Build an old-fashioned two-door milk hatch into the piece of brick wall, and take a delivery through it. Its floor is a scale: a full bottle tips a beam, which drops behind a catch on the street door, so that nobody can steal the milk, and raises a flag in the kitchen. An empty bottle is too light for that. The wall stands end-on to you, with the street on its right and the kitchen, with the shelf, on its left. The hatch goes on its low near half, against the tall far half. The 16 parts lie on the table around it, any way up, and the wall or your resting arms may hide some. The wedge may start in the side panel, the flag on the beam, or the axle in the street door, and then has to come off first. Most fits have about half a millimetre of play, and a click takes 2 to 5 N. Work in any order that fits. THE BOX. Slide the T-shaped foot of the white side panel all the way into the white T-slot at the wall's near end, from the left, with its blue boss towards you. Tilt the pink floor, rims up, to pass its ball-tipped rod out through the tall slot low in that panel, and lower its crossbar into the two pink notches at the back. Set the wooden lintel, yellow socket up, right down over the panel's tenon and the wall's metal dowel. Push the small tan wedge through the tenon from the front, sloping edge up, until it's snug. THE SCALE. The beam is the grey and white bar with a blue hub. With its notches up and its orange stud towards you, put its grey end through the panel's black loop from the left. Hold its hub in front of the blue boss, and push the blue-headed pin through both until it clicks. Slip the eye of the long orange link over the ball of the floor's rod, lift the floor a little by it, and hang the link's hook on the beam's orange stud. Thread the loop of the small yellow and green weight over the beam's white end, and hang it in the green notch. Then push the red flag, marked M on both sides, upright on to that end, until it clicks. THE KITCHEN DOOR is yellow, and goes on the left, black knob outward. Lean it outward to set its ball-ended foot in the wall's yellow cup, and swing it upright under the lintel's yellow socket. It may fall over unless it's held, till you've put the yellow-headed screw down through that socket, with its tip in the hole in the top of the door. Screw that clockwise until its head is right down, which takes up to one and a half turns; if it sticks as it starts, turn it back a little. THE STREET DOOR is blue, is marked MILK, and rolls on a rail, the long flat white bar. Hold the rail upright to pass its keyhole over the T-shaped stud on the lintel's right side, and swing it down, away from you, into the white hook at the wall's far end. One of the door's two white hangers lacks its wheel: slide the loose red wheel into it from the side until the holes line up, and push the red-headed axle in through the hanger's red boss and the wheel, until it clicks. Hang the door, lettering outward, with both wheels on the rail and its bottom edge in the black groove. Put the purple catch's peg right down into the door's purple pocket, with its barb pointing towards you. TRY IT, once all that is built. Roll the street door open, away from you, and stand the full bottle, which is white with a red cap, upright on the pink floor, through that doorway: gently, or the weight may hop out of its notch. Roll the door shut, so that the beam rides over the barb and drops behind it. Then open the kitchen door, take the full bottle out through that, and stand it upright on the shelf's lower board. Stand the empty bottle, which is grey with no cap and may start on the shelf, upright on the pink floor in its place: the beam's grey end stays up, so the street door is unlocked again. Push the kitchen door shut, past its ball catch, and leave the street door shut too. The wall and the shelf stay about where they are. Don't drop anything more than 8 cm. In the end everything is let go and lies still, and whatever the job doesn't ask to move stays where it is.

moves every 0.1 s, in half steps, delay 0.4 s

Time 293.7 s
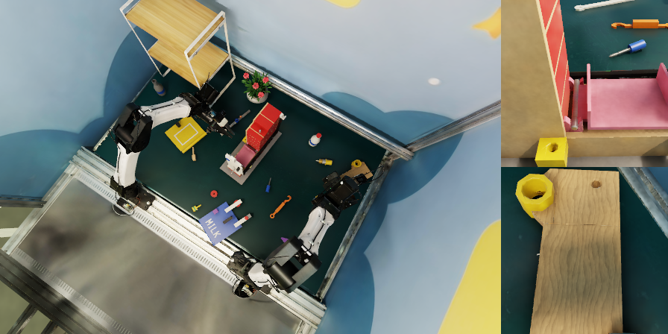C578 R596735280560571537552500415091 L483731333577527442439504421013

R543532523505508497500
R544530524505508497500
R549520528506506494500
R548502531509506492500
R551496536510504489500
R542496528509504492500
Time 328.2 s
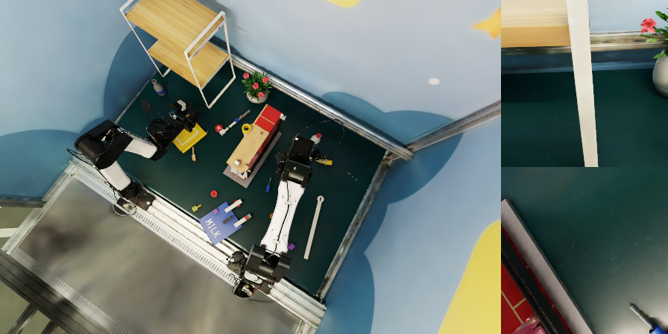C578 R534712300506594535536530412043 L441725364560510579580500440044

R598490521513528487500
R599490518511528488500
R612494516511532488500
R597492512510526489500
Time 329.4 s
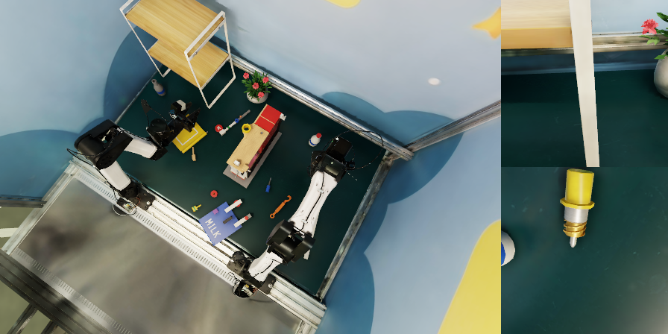C578 R569726301515595526496527404043 L441725364560510580580500440044

R563482505508512486500
R557480504508510486500
R553480505508510486500
R554480506508510486500
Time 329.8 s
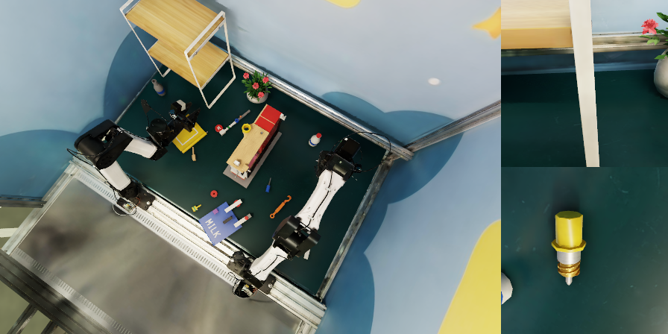C578 R575728301516596524489526404043 L441725364560510580580500440044

R554480506508510486500
R554480506506508487500
R547478503506506487500
R543476501506506487500
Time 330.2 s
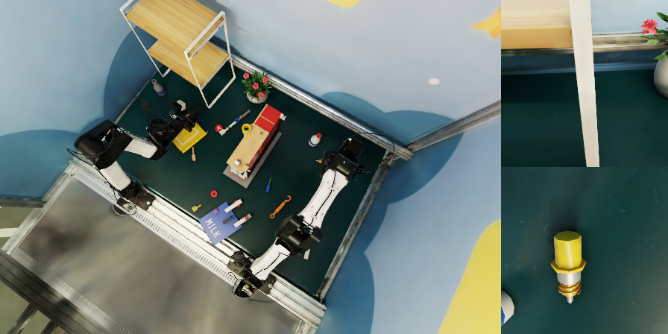C578 R579729302517596523485526405043 L441725364560510580580500440044

R537476498506504487500
R536474501508504486500
R537474503508504486500
R537474503508504486500
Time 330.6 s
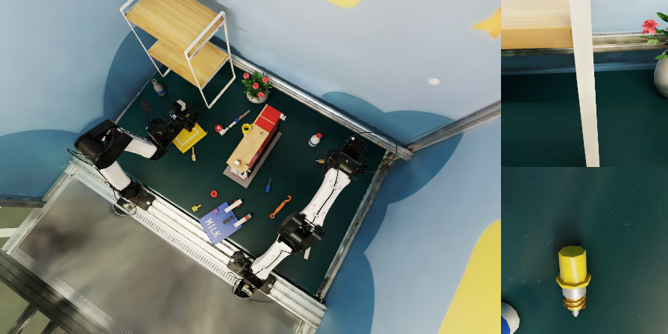C578 R582730302517596523483526405043 L441725364560510580580500440044

R534474505508502486500
R526476507509502487500
R515478509506500491500
R505480508506498494500
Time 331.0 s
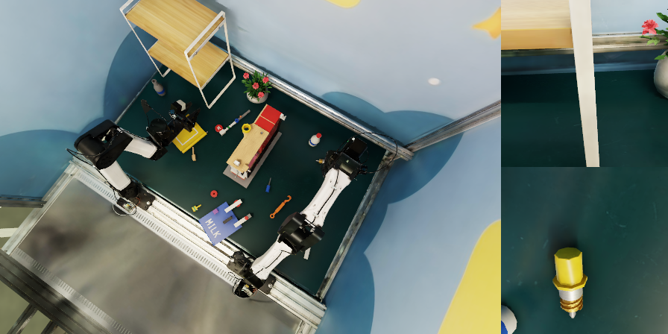C578 R583730302518596522482525405043 L441725364560509580580500440044

R500484504
R497488502
R496488500
R494490499
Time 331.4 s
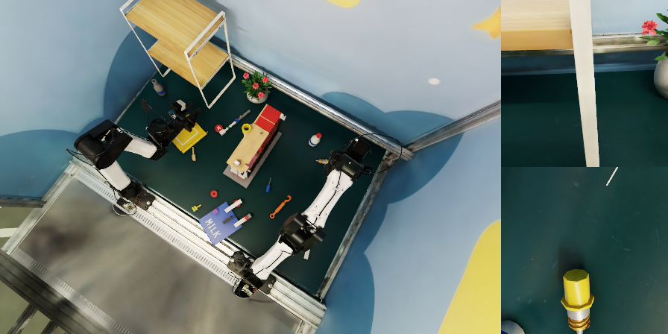C578 R587729302522594524481528406043 L441725364560509580580500440044

R494492499
R494494499
R494500499
R496506498
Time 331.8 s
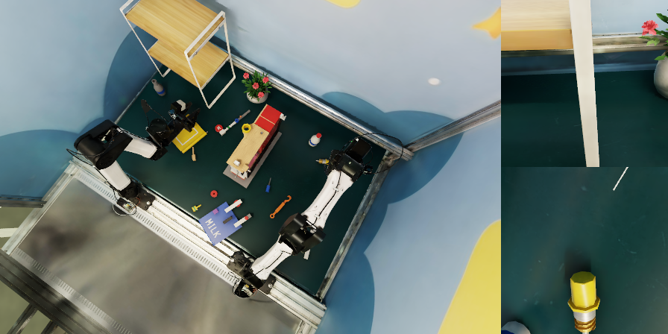C578 R587728303523594525482530406043 L441725364560509580580500440044

R496508498
R496508498
R496506498
R496506498
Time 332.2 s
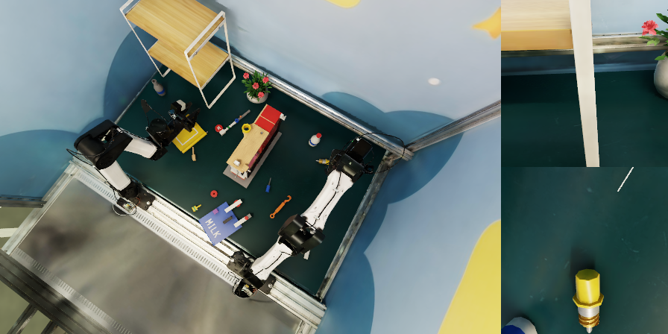C578 R587726303524593526483531406043 L441725364560509580580500440044

R497504499
hold
hold
hold
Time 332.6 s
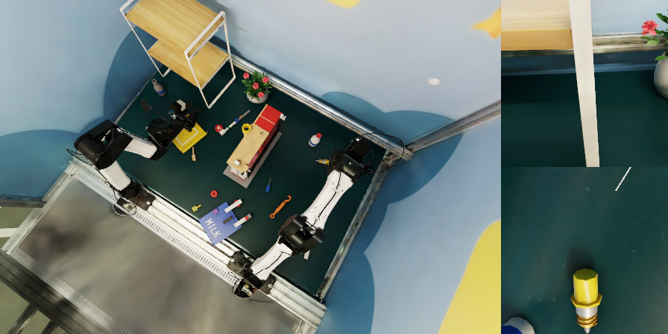C578 R587727302524594526483530406043 L441725364560509580580500440044

R513482499498502497500
R527462497494502494500
R532460499496502493500
R531488492491502496500
R513534475483502506500
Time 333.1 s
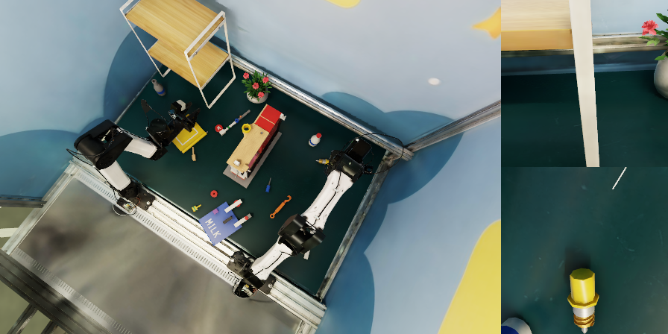C578 R587727302523594525482530406043 L441725364560509580580500440044

R509554477482502509500
R503554479484502508500
R507542489489502505500
R509538492490502504500
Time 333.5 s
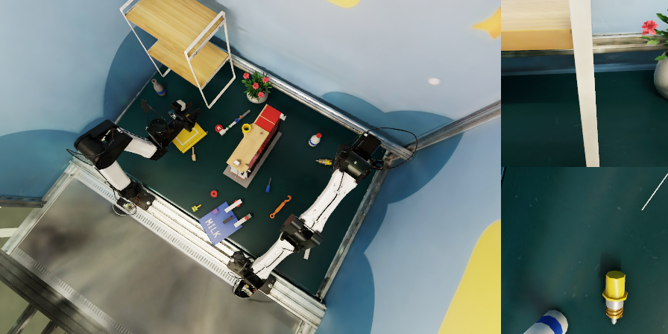C578 R590714305530591530485536408043 L441725364560509580580500440044

R510536494492502503500
R511532495494502502500
R510520496
R506512498
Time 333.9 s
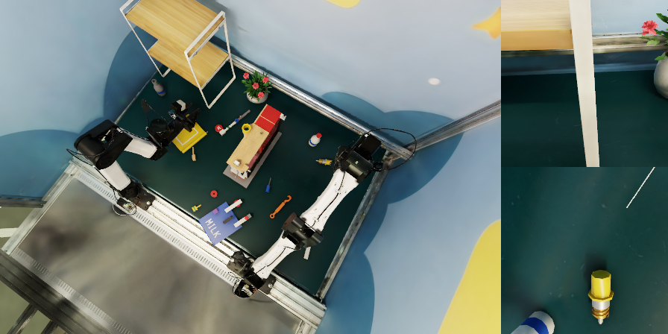C578 R590717303527593526484531406043 L441725364560509580580500440044

R503508501
R501506502
R499504503
hold
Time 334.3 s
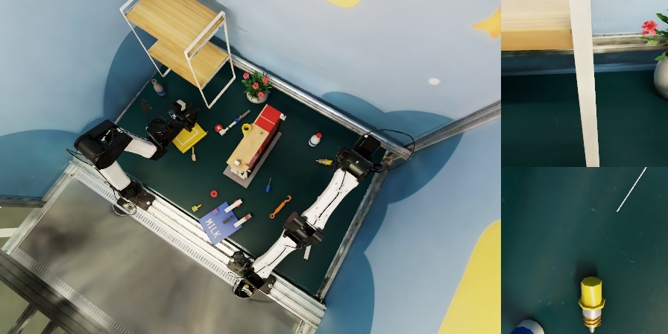C578 R591720302526594523483528406043 L441725364560509580580500440044

R499496503
R499492503
R499492503
R499492503
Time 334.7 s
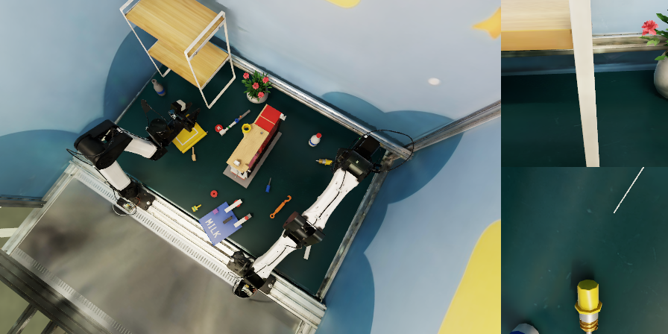C578 R591722301526594522483527405043 L441725364560509580580500440044

R498492501
R498492501
R498492501
R498492501
R498492501
R498492501
R498492501
R500492500
R500494500 L516506514
R500494500 L531512530497500499500
R498496501 L541514545497500499492
L539528546492498503492
L528538537490498506495
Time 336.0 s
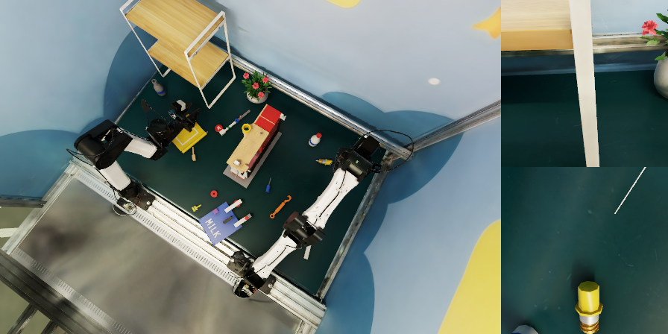C578 R591722302526594523483528405043 L441725364560509580580500440044

R498504497 L524540530490498506500
R499504498 L521538525492500505500
R499504498 L518538521492500505500
R499504498 L513536518492500505500
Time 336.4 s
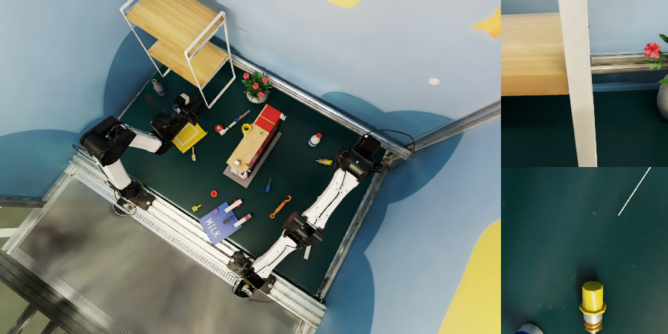C578 R592720302527593524483529406043 L446722370560505580580500440037

L512534516492498505500
L511534517492498505500
L512534519492498505500
L512536516492500505500
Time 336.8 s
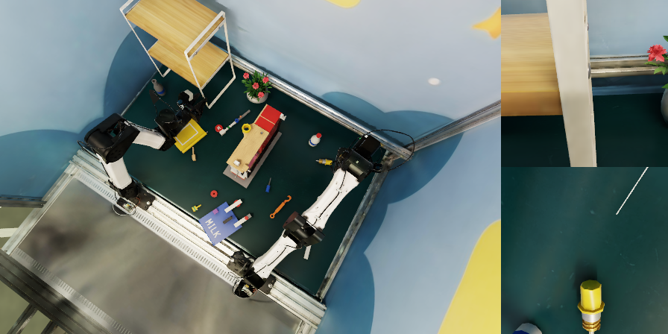C578 R591720302527594523483528406043 L449722374560505580580500440037

L508536512492500505500
L505538508492500505500
R501498502 L503538505492498505500
R502496503 L505536504492500505500
